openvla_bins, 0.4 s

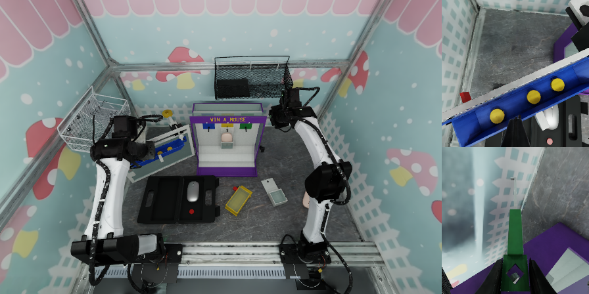R 249 -148 893, -16 -14 98, 25 95 17, 26. L -290 19 726, -5 6 100, 100 -8 5, 0. Camera 881, -1 -62 -78

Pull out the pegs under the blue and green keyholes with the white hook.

122 129 128 127 127 127 36 128 128 128 128 128 128 1
